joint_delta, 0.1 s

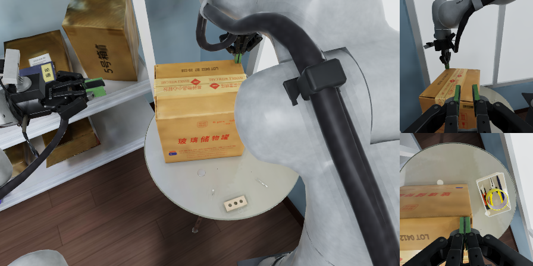R joints 39 17 -44 -101 13 114 -5, 624 -237 285, 1 0 -100, -4 -100 0, 4. L joints -68 -72 82 -143 -25 128 104, 453 154 399, 13 -99 0, -99 -13 0, 24. Camera 8 2 838, 54 -11 -84, -18 -98 1

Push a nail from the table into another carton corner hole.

R498506501503501499500496 L500500500500500500500501
